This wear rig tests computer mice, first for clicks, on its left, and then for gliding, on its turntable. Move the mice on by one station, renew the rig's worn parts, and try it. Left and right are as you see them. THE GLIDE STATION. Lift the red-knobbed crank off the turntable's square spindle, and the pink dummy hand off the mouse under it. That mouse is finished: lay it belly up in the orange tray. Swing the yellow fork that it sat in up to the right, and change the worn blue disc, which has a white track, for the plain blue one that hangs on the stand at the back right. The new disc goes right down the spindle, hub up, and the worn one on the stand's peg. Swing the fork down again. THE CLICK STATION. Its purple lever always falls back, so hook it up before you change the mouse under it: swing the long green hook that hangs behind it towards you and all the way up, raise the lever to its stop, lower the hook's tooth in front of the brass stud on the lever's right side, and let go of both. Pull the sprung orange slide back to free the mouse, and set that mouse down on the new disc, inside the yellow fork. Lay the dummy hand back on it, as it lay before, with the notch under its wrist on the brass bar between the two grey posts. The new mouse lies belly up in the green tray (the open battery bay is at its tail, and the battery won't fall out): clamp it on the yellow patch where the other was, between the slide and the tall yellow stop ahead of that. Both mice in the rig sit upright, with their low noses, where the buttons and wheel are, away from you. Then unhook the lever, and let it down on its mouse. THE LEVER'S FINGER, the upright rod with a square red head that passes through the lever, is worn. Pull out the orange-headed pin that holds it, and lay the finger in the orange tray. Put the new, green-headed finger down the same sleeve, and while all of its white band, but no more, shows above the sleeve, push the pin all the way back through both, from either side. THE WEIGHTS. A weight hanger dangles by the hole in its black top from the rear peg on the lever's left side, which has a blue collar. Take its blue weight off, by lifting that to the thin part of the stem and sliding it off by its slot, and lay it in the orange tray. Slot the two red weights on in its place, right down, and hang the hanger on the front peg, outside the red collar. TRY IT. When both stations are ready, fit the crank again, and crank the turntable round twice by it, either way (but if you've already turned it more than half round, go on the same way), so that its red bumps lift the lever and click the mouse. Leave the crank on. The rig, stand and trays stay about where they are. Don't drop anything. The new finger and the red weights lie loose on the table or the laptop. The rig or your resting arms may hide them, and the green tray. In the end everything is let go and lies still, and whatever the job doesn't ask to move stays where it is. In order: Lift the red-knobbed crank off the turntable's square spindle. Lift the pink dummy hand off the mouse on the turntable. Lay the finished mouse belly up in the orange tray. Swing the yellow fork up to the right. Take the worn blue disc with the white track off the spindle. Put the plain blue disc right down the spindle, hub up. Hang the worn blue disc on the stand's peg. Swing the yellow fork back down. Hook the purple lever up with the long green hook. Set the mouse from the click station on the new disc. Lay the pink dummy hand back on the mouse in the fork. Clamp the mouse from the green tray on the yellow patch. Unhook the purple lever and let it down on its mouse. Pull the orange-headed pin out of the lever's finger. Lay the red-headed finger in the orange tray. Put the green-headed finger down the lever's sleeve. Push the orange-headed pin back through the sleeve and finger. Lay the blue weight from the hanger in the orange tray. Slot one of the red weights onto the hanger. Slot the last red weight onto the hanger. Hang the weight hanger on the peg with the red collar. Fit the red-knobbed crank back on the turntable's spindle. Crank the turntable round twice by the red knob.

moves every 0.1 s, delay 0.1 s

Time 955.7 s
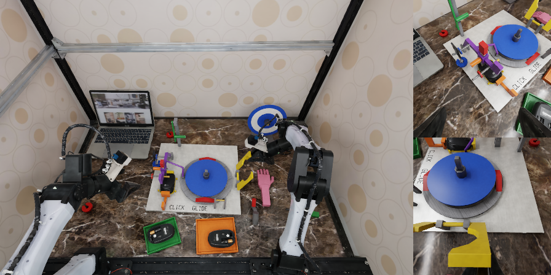C549 R542698386428570505503497600010 L429674348555567550570496429090

R466489506500503477500
R466501504498503477500
R464511503496502476500
R466517503496502475500
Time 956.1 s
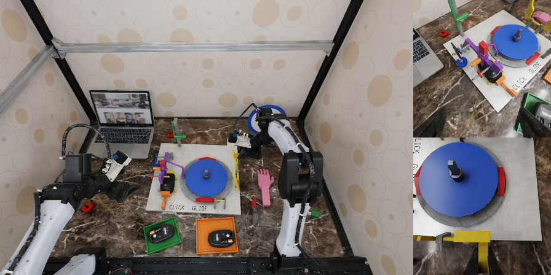C549 R532695387449586504503497600010 L429674348555567550570496429090

R467522503496502476500
R469527503496502477500
R474530503497502478500
R481527502498501483500
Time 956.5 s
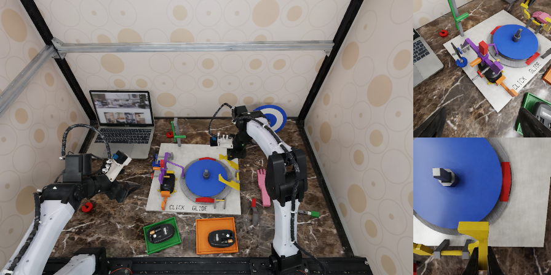C549 R523699387472596503503498600010 L429674348555567550570496429090

R486526502498501485500
R490525502498501487500
R490525502497500488500
R490526502498500490500
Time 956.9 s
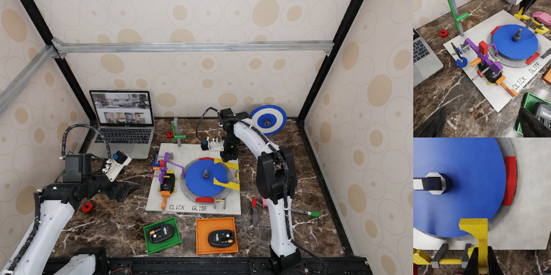C549 R520703387486599503504498600010 L429674348555567550570496429090

R491526502498499491500
R492524502498499492500
R492518502499499496500
R491513503500499499500
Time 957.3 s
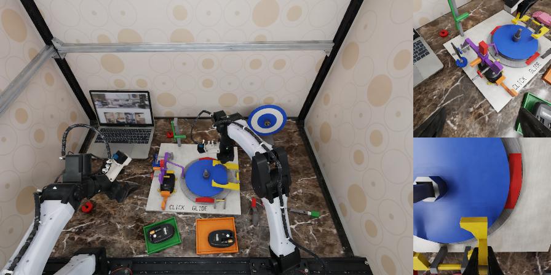C549 R519705387494600502504498600010 L429674348555567550570496429090

R491511503
R491511503
R491512503
R492511503
R492512503
R491512503
R491511503
R491511503
R491512503
R492512503
R492511503
R491511503
R491511503
R492512503
R492512503
R491511503
R491511503
R491512503
R492512503
R491512503
R491512503
R492511503
R492511503
R491512503
R491511503
R490515503 L501502500496494493460
R489518503 L502504501491488487460
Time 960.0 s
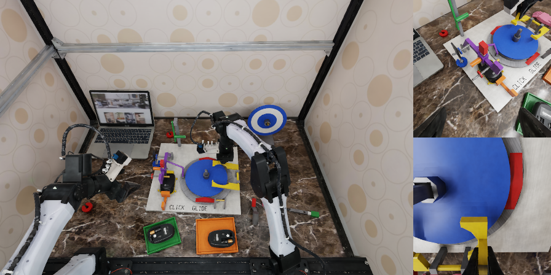C549 R519706387495600502504498600010 L429674348555567550570496429081

R488522503500500500500 L503507502487481480474
R487525503 L504508502485477475495
R487524503 L505507503483474471500
R488521503 L505505504483472469500
